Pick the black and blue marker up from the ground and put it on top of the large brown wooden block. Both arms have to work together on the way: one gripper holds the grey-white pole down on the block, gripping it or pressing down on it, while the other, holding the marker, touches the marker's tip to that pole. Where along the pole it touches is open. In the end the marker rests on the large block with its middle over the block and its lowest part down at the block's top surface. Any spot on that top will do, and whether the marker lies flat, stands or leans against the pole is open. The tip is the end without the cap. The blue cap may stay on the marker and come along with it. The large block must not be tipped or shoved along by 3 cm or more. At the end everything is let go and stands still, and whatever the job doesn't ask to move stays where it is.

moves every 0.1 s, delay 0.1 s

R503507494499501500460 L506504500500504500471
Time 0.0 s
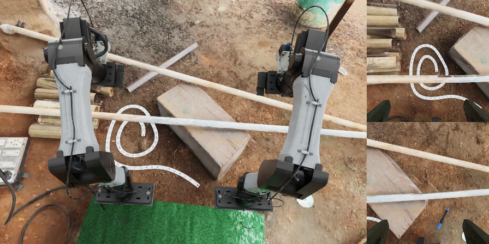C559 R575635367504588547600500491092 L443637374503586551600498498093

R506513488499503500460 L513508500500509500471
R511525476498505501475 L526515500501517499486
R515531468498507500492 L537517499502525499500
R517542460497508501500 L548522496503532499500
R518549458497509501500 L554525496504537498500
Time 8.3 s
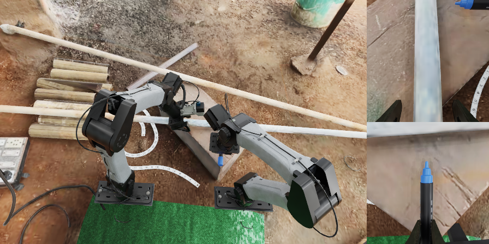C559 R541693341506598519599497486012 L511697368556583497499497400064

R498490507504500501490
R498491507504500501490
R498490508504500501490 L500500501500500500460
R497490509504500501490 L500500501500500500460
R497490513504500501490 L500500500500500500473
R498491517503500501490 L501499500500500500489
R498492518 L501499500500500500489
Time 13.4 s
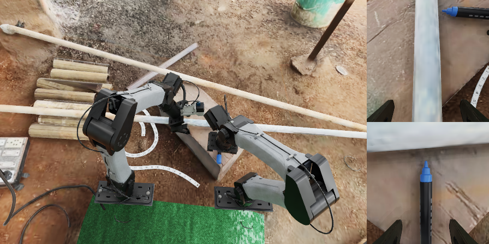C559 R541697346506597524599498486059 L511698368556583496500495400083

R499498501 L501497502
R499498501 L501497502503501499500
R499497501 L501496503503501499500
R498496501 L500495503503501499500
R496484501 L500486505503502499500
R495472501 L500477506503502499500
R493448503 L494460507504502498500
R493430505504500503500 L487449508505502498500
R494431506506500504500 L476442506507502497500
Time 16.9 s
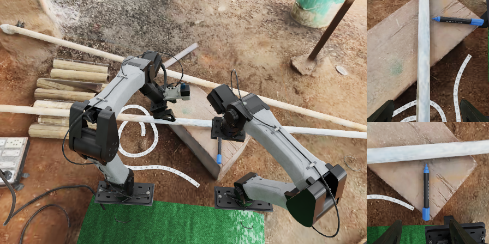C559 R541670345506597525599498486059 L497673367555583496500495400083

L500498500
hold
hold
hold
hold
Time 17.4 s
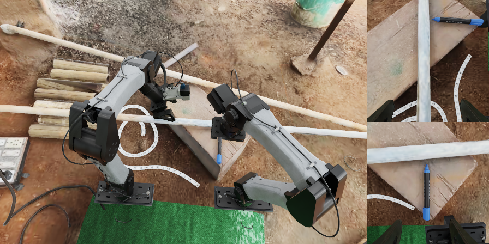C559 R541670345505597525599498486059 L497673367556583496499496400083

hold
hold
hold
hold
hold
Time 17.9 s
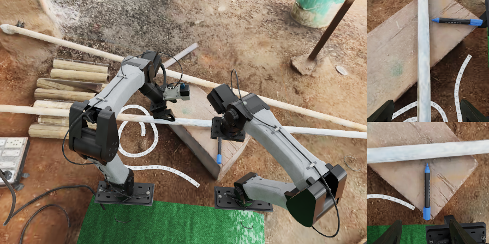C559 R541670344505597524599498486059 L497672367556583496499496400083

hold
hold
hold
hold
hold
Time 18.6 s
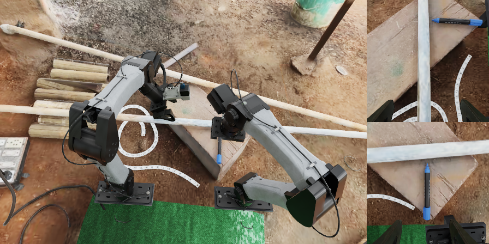C559 R541670344505597524599498486059 L497672367556583496499496400083

done
